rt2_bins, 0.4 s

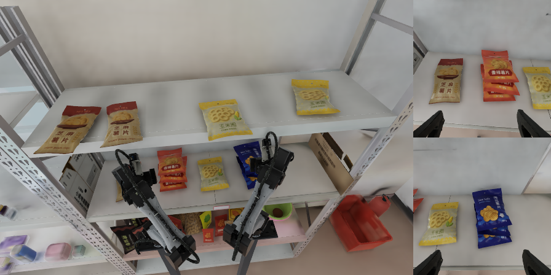R 188 -272 322, 85 0 -53, 0 -100 1, 93. L 176 262 314, 85 3 -53, 8 -99 7, 88. Camera -421 8 1068, 72 -4 -69, -9 -100 -3

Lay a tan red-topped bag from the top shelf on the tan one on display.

0 128 128 128 128 128 128 0 106 110 147 80 109 161 46
